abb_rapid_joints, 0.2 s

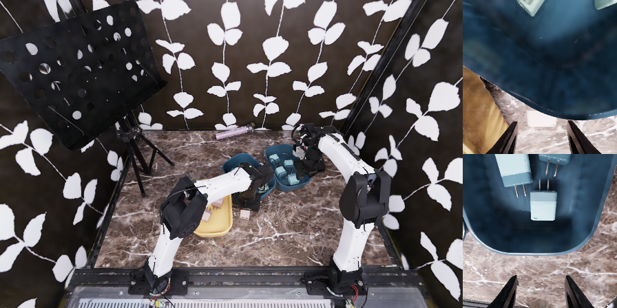R joints 9 113 102 -80 0 -5, 367 -245 124, -2 0 -100, 24 -97 0, 50. L joints -50 118 96 -67 -1 -40, 253 -2 52, -1 1 -100, -17 -99 -1, 54. Camera -129 59 867, 64 0 -77, 0 -100 1
T_ROB_R: MoveAbsJ [9.2,112.8,101.8,-79.7,0.1,-5.0], vmax, fine, tool0;
T_ROB_R: g_MoveTo 49.8;
T_ROB_L: MoveAbsJ [-50.1,118.5,96.0,-66.7,-0.8,-40.5], vmax, fine, tool0;
T_ROB_L: g_MoveTo 54.4;

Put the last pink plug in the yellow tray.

T_ROB_L: MoveAbsJ [-49.8,120.2,92.1,-60.8,-0.8,-40.3], vmax, fine, tool0;
T_ROB_L: g_MoveTo 54.3;
